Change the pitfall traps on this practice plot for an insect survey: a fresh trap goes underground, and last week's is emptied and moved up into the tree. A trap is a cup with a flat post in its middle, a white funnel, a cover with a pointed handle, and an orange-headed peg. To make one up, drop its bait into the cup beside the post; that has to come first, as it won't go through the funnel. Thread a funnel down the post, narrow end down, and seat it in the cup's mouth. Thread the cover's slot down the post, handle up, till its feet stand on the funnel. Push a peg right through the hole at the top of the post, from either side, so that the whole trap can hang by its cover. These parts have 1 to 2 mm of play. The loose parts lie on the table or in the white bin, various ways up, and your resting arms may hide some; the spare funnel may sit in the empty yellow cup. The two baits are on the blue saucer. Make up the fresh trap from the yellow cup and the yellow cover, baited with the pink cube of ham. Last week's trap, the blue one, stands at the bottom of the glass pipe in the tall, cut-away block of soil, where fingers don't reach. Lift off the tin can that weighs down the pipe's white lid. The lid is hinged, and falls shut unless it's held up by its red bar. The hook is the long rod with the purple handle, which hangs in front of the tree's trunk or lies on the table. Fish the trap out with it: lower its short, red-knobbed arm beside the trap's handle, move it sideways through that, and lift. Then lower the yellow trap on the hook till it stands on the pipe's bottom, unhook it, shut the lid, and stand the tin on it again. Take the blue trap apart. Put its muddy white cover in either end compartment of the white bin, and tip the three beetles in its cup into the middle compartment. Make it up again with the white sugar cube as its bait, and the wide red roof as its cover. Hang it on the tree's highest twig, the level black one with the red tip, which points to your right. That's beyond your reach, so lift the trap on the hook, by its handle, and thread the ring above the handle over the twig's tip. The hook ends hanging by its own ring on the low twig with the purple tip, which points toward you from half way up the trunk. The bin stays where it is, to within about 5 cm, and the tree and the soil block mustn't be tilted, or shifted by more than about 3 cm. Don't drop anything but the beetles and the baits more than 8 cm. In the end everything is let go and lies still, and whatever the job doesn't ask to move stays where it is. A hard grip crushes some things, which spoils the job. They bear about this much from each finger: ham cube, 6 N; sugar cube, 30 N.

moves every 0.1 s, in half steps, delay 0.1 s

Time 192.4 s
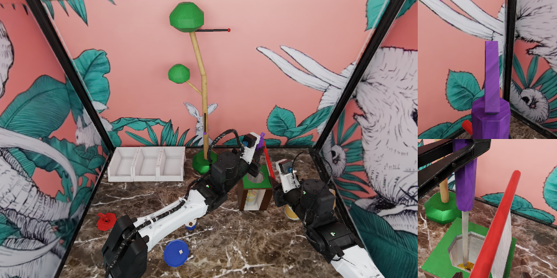C545 R557647353476531592594484530041 L547630371569496572572500431018

L506534510
L504530509498498499490
L505528507
L503526506498498499490
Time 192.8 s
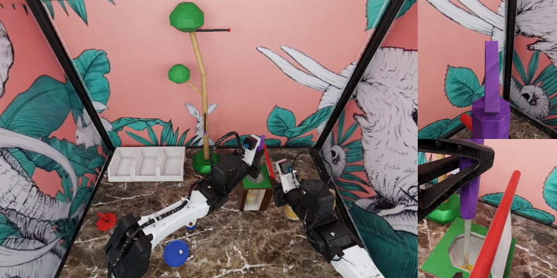C545 R557647353476531592594484530041 L548634372569498572572500431018

L502522505
L502524508
L502528508498498499490
L503524506
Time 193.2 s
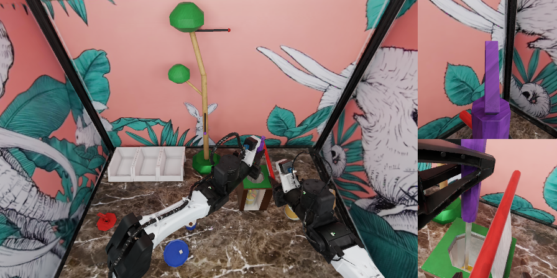C545 R557647353476531592594484530041 L548635372569498572572500431018

L502522505
L500520504
L500522504
L500522504
L502522505
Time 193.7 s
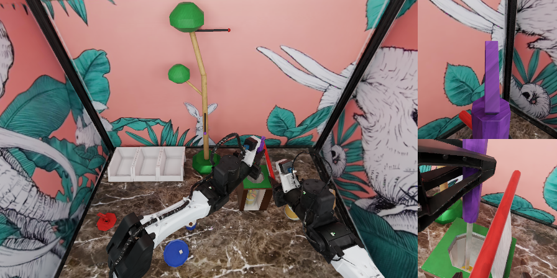C545 R557647353476531592594484530041 L548636373569498572572500431018

L502520505
L500516504
L499510502
hold
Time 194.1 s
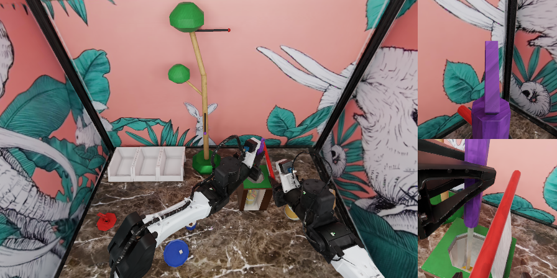C545 R557647353476531592594484530041 L549638373569498572572499431018

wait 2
L495498504
L493498508500502500490
L491498508
L489498507
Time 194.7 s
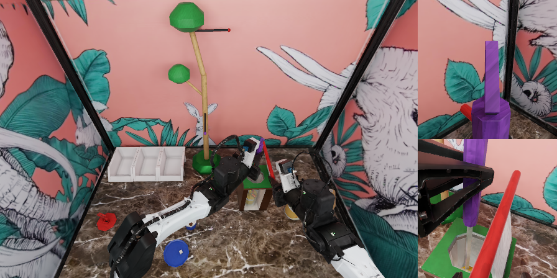C545 R557647353476531592594484530041 L548638374569498573573499431018

L492498507
L494498503
L494496503
L494496503500504500490
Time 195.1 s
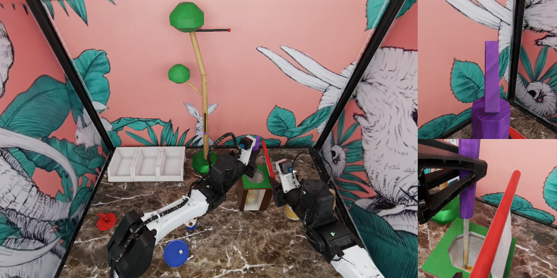C545 R557647353476531592594484530041 L545639377568498574574499432018

L496496500
L499496497
L499496497
L499496497
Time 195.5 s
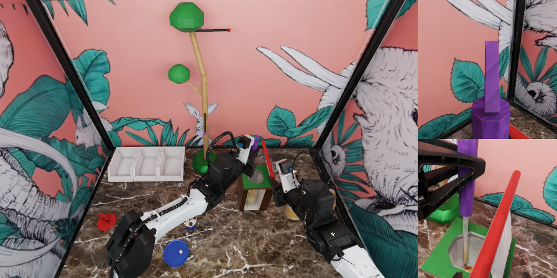C545 R557647353476531592594484530041 L545639377568498573573498432018

L499496497
L499496497
L499496497
L499496497
L499496497
L498496496
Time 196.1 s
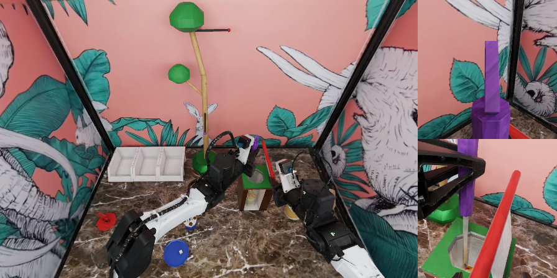C545 R557647353476531592594484530041 L545639377569498573573498431018

L499496497
L499496497
L499494497
L499494497
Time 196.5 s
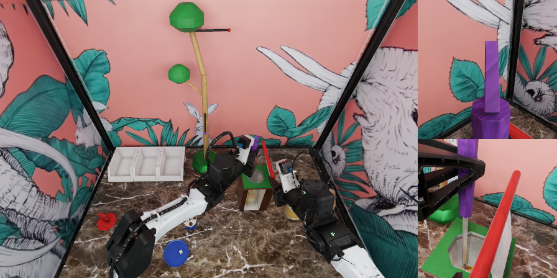C545 R557647353476531592594484530041 L545639377569499572572498431018

L499486497
L498480499
L497468494
L494452490505500498490
L491432483507498495490
L488410477512498491490
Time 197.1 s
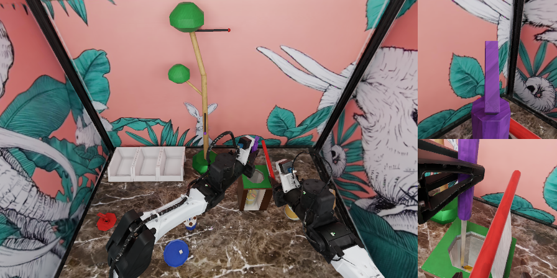C545 R557647353476531592594484530041 L545640377569501572572498431018

L486386472515498490490
L484372468516498488490
L484364463517498487490
L484364459514498487490
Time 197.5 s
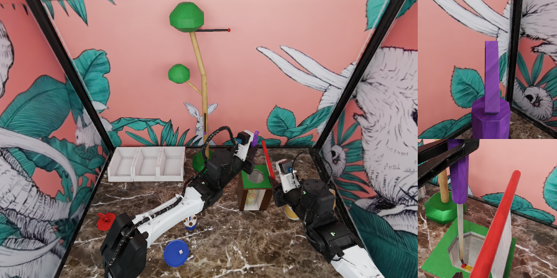C545 R557647353476531592594484530041 L543630375569496572572499431018

L488368456514498487490
L488372456513498489490
L484380459513498489490
L482384462513498489490
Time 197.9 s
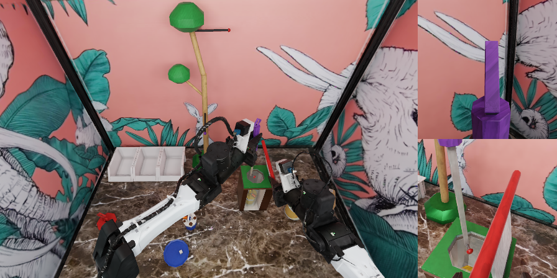C545 R557647353476531592594484530041 L541614370569487572572499431018

L485416473509498492490
L490446481506498494490
L495470485
L498482487
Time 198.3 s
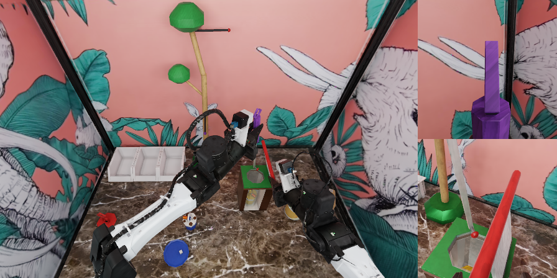C545 R557647353476531592594484530041 L540602367568480571572499431018

L498480487
L498478487
L498476487
L494476490
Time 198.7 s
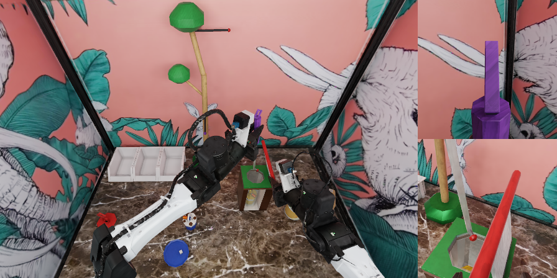C545 R557647353476531592594484530041 L540602367568482571572499431018

L494482494
L495490497
hold
hold
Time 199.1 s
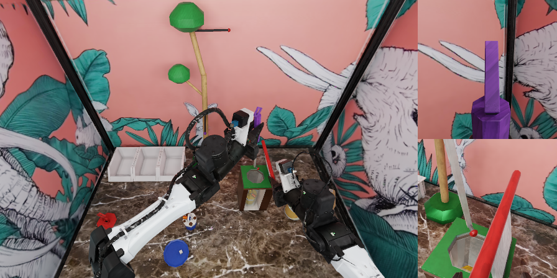C545 R557647353476531592594484530041 L539599366567479571573499431018

L502504501
L502504501
L502504501
L502504501
L502504501
L502504501
L502504501
L502504501
R502500501500500500540 L502504501
R500500500500500500540 L501504503
R500500500500500500531 L474504497499502502490
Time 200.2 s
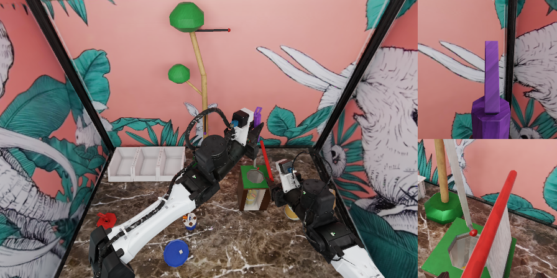C545 R557647353475531592594484530070 L539599366567479571573499431018

R502500501500500500511 L448504491499506502490
R496494502510504487505 L417526480491508511490
R492490507521510475500 L393534474483510518490
R482492508531512462500 L390560458469512531490
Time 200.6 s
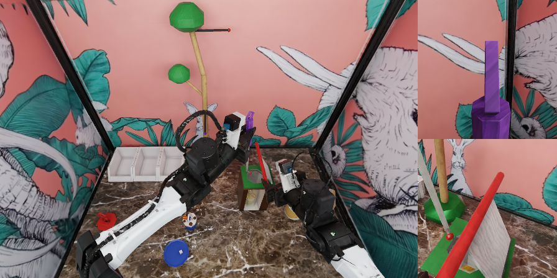C545 R557646353476530592594481530091 L531602364569484571572500431018

R474498509536514456500 L399590447457514540490
R471504507539516451500 L408616443448516547490
R469504506540518449500 L412634448445514549490
R472508505540518449500 L419644452444510551490
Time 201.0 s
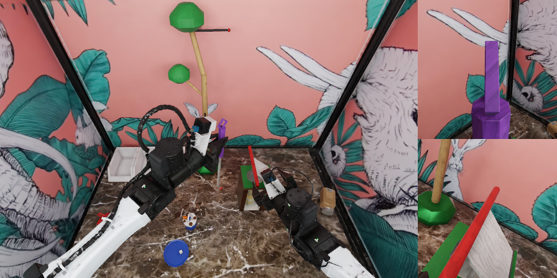C545 R549649353481521596587458526091 L512606357571504570570501429018

R477506503540520449500 L423646449444508551490
R483512502538520453500 L438644444444508546490
R485518498535520455500 L445640443443508544490
R492518498529518461500 L460640445445506540490
